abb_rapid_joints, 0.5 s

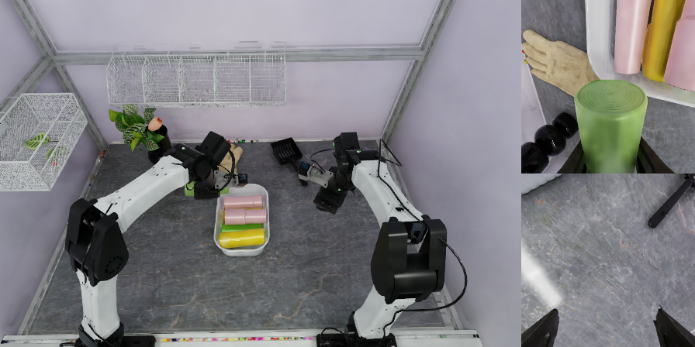R joints 3 98 82 -57 -9 -56, 375 -258 149, 29 18 -94, 85 -50 16, 79. L joints -34 114 104 -60 -14 55, 409 84 153, 41 2 -91, -91 -6 -41, 40. Camera -126 -67 871, 63 0 -77, -1 -100 -1
T_ROB_R: MoveAbsJ [3.2,97.5,81.5,-56.7,-9.1,-56.5], vmax, fine, tool0;
T_ROB_R: g_MoveTo 79.1;
T_ROB_L: MoveAbsJ [-34.0,114.4,104.4,-59.7,-13.9,55.2], vmax, fine, tool0;
T_ROB_L: g_MoveTo 40.1;

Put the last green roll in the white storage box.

T_ROB_R: MoveAbsJ [-2.4,97.6,81.6,-56.8,-8.7,-56.6], vmax, fine, tool0;
T_ROB_R: g_MoveTo 80.0;
T_ROB_L: MoveAbsJ [-39.5,127.2,124.6,-69.1,-14.6,51.1], vmax, fine, tool0;
T_ROB_L: g_MoveTo 0.0;
